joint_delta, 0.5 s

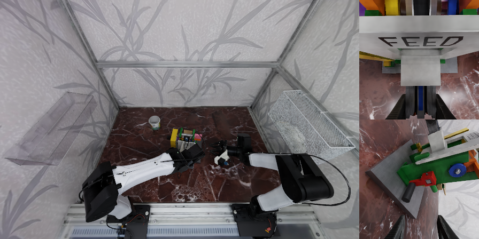R joints 5 93 30 22 -59 -107, 307 -134 97, 32 89 -33, 43 18 89, 44. L joints -59 91 65 -43 -23 -46, 237 30 124, 50 -9 -86, -17 -99 0, 36. Camera -51 61 800, 64 -1 -77, -1 -100 0

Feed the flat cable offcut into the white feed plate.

R500500500500500500501 L500502500503502504518
